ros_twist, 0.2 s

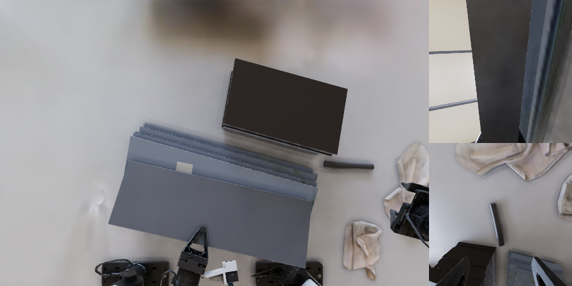R 253 -451 186, 26 -11 -96, -93 24 -28, 70. L 168 25 149, 91 -29 -29, -28 6 -96, 17. Camera 364 -6 849, 4 0 -100, 0 -100 0

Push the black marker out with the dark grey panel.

right_twist: {linear: {x: 0.000, y: 0.000, z: 0.000}, angular: {x: 0.00, y: 0.00, z: 0.00}}
right_gripper: {position: 0.069}
left_twist: {linear: {x: -0.002, y: 0.001, z: -0.013}, angular: {x: -0.01, y: -0.06, z: -0.01}}
left_gripper: {position: 0.000}
